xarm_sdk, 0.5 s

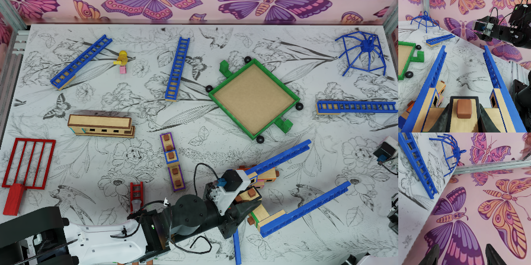R 305 -511 126, 93 -29 -21, 15 -20 97, 54. L 171 -107 137, 38 -88 -27, -85 -45 27, 31. Camera 3 2 866, 40 0 -92, 0 -100 0
right.set_servo_cartesian([304.6, -510.7, 125.6, 102.1, -8.1, 71.1])
right.set_gripper_position(500)
left.set_servo_cartesian([171.4, -107.2, 136.5, 135.3, -67.5, -19.6])
left.set_gripper_position(284)

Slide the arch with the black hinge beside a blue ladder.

right.set_servo_cartesian([310.4, -513.1, 141.8, 98.9, -9.9, 72.4])
right.set_gripper_position(509)
left.set_servo_cartesian([130.9, -196.1, 90.9, 175.6, -75.4, -70.1])
left.set_gripper_position(0)
